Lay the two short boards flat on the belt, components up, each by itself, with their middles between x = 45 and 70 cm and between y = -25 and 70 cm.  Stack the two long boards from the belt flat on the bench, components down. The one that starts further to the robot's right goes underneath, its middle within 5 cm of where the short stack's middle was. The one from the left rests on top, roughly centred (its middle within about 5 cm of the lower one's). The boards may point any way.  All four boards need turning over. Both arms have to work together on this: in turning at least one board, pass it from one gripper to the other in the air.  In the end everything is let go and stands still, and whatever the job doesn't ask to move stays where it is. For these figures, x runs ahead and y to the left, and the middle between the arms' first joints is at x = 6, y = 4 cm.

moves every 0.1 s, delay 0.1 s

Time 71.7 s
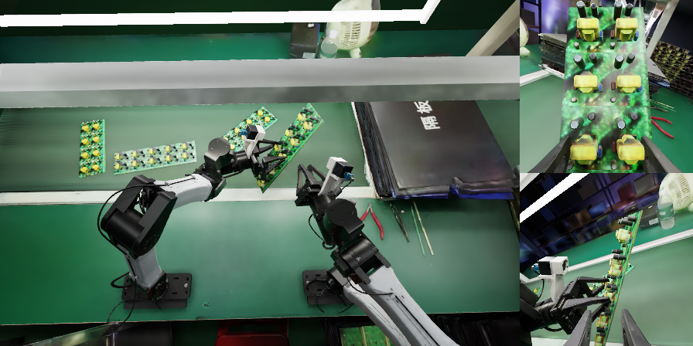C567 R526656319473517595588545517029 L512675340595504531531472409066

L501461487514500488490
L502462490513499489490
L502463492512499490490
L502464493512498491490
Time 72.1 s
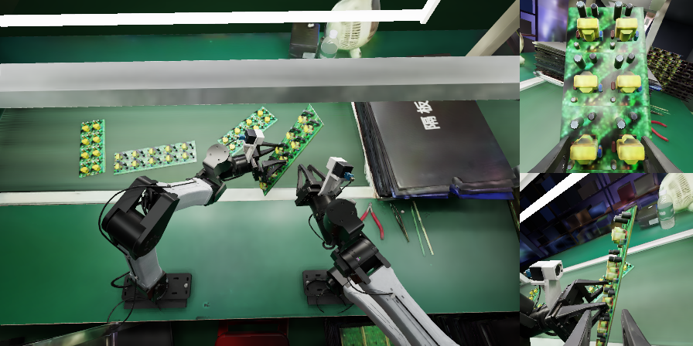C567 R526656319473517595588545517029 L513674337596500529528473408066

L503467493511498492490
L502468494511497492490
L500466497511497492490
L498465499511497492490
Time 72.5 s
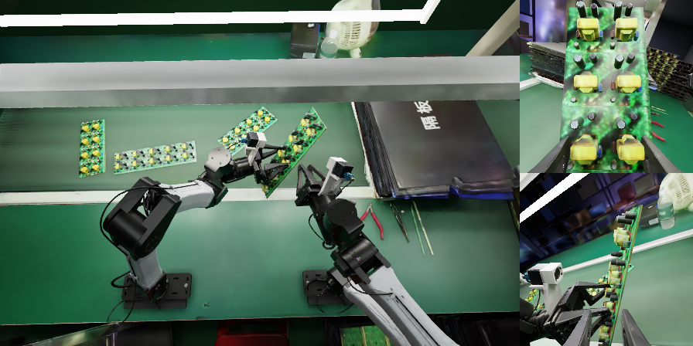C567 R526656319473517595588545517029 L514675335596500528527474407066

L497465501511497492490
L497465501511497492490
L497465501511497492490
L498467500510497493490
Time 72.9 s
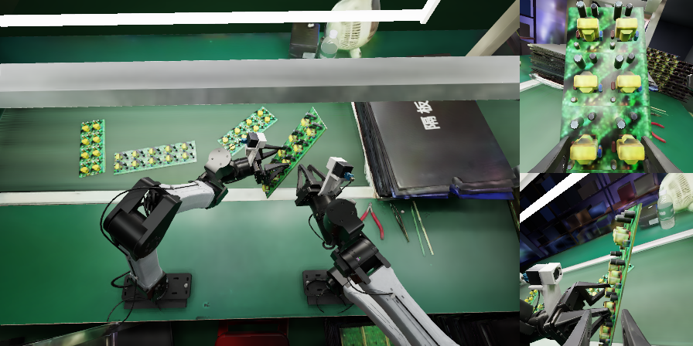C567 R526656319473517595588545517029 L514673335596498529528475407066

L498471499508498494490
L499477498507499495490
L500486499504500497490
L500497500
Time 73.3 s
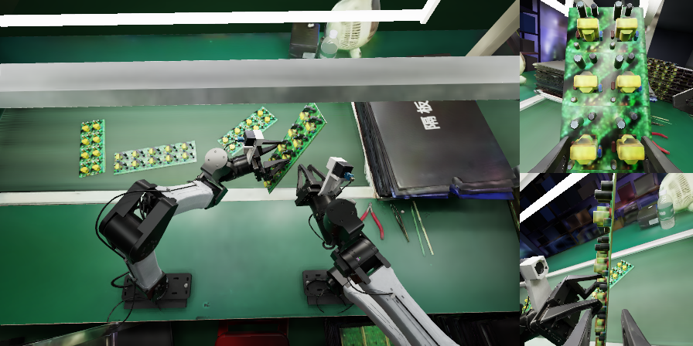C567 R526656319473517595588545517029 L514666335595491530528480406066

L501503501
L501503501
L501503501
L501503501
L501503501
L501503501
L501503501
L501502501
L501502501
L501502501
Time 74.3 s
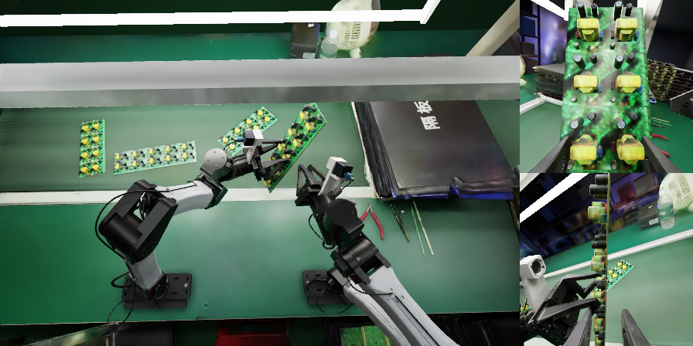C567 R526656319473517595588545517029 L514666335595490530528480406066

hold
hold
hold
hold
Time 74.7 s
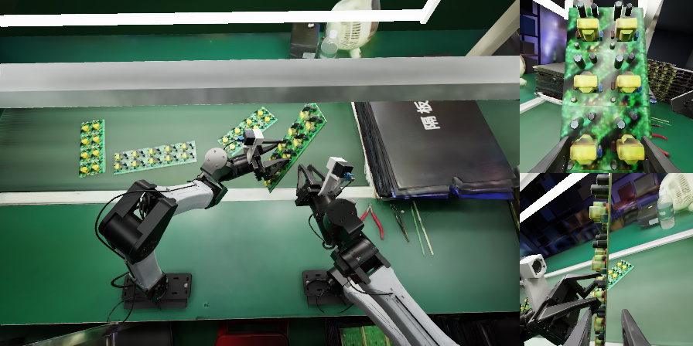C567 R526656319473517595588545517029 L514665335595490530528480406066

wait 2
R498501508
R496503515
R495503520
R495501519500499501500
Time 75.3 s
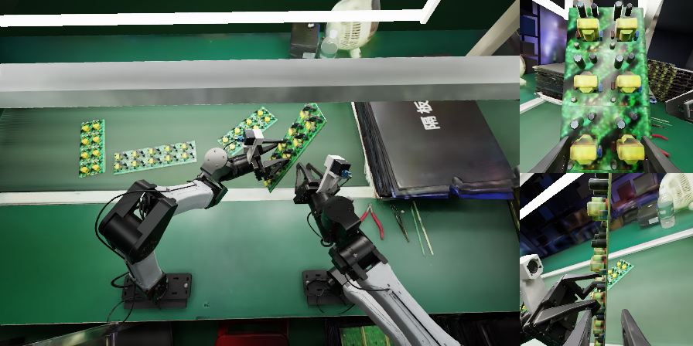C567 R525659322474520594588545515029 L514665335595490530528480406066

R496495515502498502500
R496491510503498502500
R496490509504498502500
R497490509504499502500
